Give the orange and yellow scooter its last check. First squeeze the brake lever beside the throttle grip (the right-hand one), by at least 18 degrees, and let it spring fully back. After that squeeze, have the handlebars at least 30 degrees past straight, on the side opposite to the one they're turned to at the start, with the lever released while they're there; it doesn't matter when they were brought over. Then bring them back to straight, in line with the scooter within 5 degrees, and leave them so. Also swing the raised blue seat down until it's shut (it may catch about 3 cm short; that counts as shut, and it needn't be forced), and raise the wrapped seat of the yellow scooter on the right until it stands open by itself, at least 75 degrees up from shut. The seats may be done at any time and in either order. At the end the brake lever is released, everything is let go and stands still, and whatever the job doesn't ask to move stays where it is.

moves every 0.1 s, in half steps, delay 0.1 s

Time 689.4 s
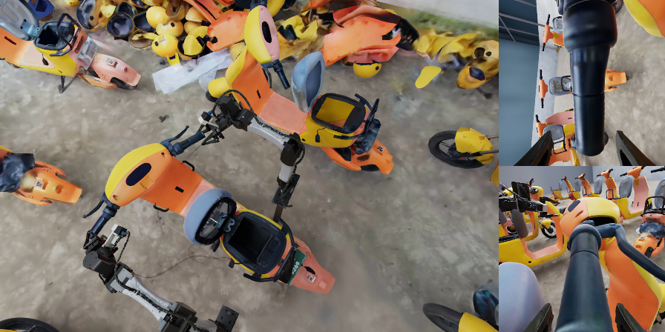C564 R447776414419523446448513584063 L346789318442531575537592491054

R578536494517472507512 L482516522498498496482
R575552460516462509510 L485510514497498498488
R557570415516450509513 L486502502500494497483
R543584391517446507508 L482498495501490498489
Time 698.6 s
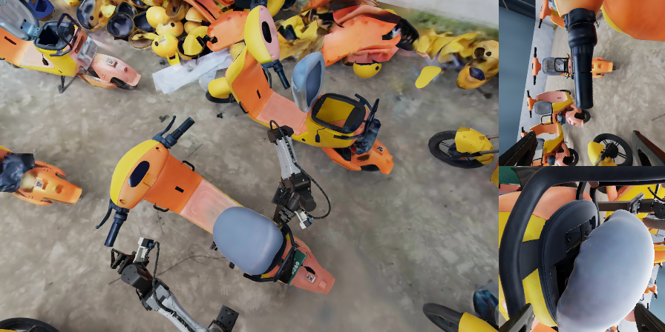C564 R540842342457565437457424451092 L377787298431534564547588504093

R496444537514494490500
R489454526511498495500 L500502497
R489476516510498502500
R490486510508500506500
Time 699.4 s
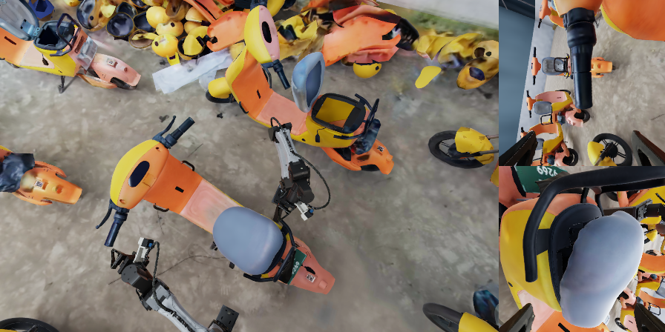C564 R540837346464571440452430446092 L377787298431534564547588504093

R491480496497502508500
R491480496497502508500
R491480496497502508500
R489480495497502508500
R489480495497502508500
R489480495497502508500
R489480495497502508500
R489480495497502508500
R489480495497502508500
R489480495497502508500
R489480495497502508500
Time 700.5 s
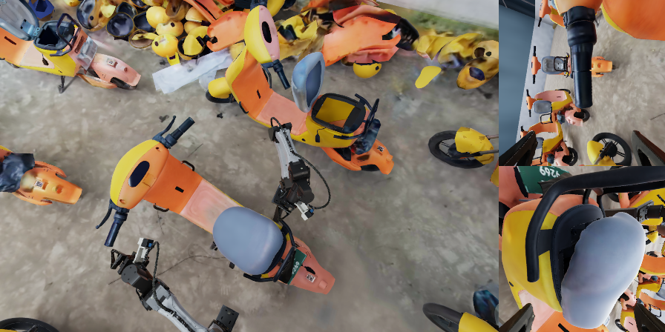C564 R540837346464571440452431446092 L377787298431534563547588504093

R489480495497504508500
R490486498500504507500
R490494500500504507500
R492500501501502506500
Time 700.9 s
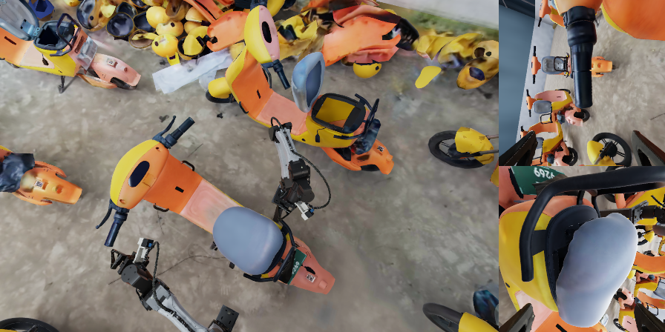C564 R540834345463570439453429447092 L377787298431534563547588504093

R493500503
R494500501
R494500501
R494500501
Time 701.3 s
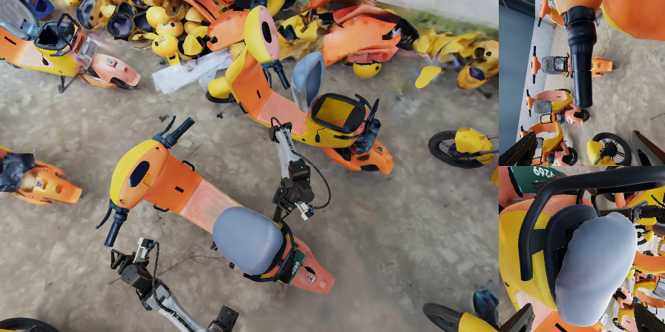C564 R540834345463570439454429447092 L377787298431534563547588504093

R494500501
R494500501
R494500501
R496502502
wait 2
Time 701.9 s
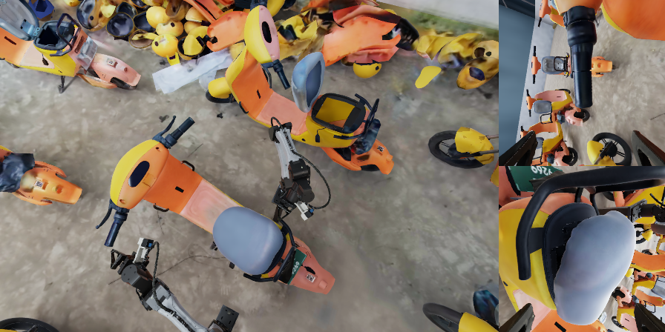C564 R539834345462569439454428448092 L377787298431534563547588504093

hold
hold
hold
hold
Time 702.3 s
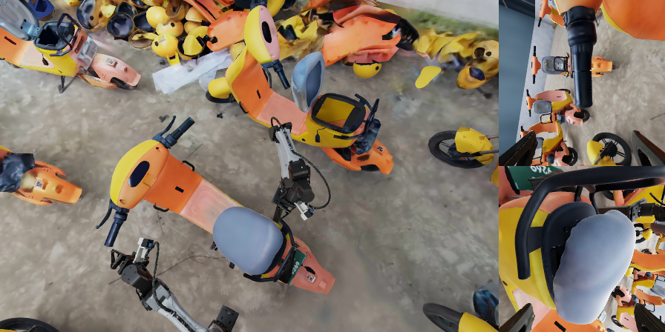C564 R539834346461569439454428448092 L377787298431534563547588504093

done
